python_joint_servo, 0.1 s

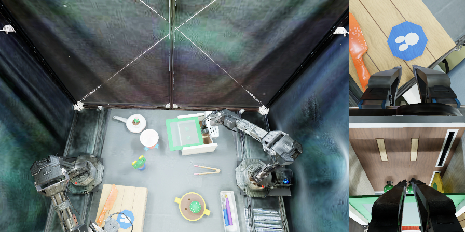R joints -49 1 27 19 54 112, 236 -179 95, -6 30 -95, -99 -17 1, 5. L joints -63 7 14 25 80 -121, -264 242 122, 34 -28 -90, -65 -76 -1, 17. Camera -210 -10 1220, 43 -1 -90, 2 -100 2
right.servo_j([-0.857, 0.018, 0.466, 0.333, 0.945, 1.948])
right.gripper.move(0.005)
left.servo_j([-1.101, 0.126, 0.240, 0.434, 1.399, -2.105])
left.gripper.move(0.017)

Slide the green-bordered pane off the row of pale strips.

right.servo_j([-0.827, 0.030, 0.433, 0.322, 0.940, 1.989])
right.gripper.move(0.006)
